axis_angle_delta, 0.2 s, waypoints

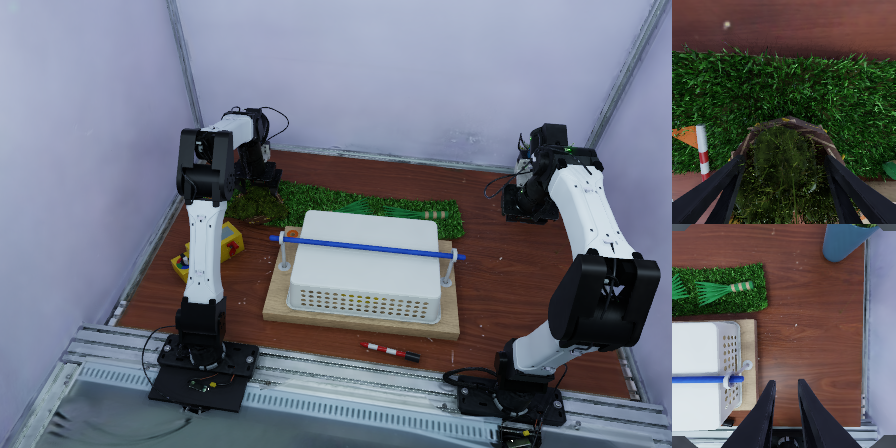R 292 -294 225, 43 0 -90, 0 -100 0, 26. L 470 320 60, 17 0 -99, 1 -100 1, 84. Camera -440 -13 882, 70 9 -71, 15 -99 1

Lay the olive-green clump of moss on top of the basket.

right position: 0.0 0.1 0.0; rotation: -0.04 0.96 -0.26 0.2; gripper: 2.6
left position: 0.0 0.1 0.1; rotation: 0.55 0.18 0.82 0.3; gripper: 6.9
